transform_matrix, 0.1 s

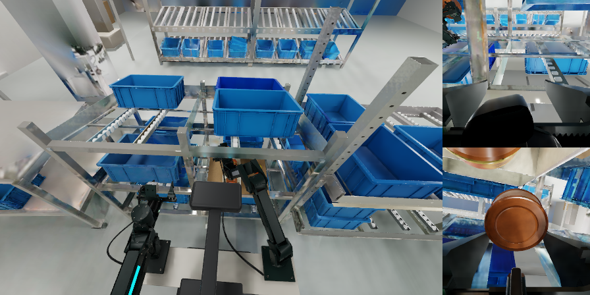R 594 -22 96, 95 12 -29, -17 97 -17, 71. L 245 255 259, 100 -3 -9, 3 100 -1, 84. Camera -113 -30 951, 65 3 -76, 5 -100 0
right matrix: -0.260 -0.168 0.951 0.594 -0.207 0.972 0.115 -0.022 -0.943 -0.167 -0.287 0.096; gripper: 0.071
left matrix: -0.090 0.033 0.995 0.245 -0.006 0.999 -0.033 0.255 -0.996 -0.009 -0.090 0.259; gripper: 0.084

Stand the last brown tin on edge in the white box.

right matrix: -0.223 -0.097 0.970 0.599 -0.119 0.990 0.072 -0.045 -0.968 -0.100 -0.232 0.107; gripper: 0.046
left matrix: -0.089 0.033 0.995 0.245 -0.006 0.999 -0.033 0.255 -0.996 -0.009 -0.089 0.259
